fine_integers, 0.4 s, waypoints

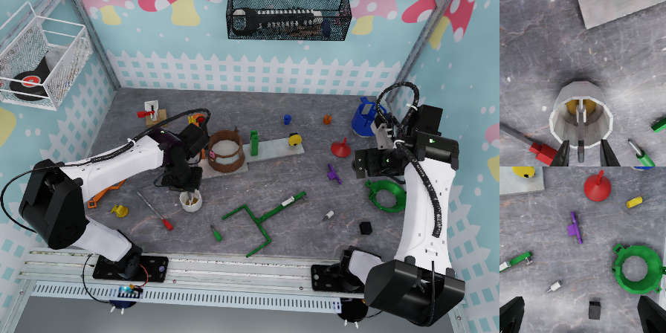R 238 -336 229, 49 7 -87, 14 -99 0, 93. L 214 163 93, 10 -3 -99, -6 -100 2, 25. Camera -198 -32 845, 56 2 -83, 5 -100 1
23767,-33623,22930,-29943,-2115,-7883,9260,21412,16335,9321,31123,-939,1600,2497

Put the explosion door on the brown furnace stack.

23753,-33610,22909,-29942,-2133,-7867,9260,16950,31301,12259,29916,-3040,3874,2628
